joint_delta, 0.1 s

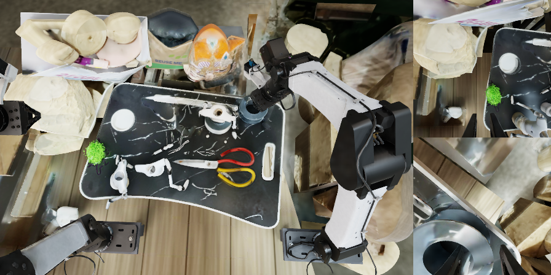R joints 19 124 95 -50 -3 -16, 428 -155 32, 16 11 -98, 58 -82 0, 46. L joints 29 76 82 -72 14 26, 271 416 238, 45 -1 -89, 0 -100 1, 17. Camera 68 -5 712, 32 4 -95, 4 -100 -3

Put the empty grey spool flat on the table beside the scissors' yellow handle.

R499498499502500499496 L500500500500500500499
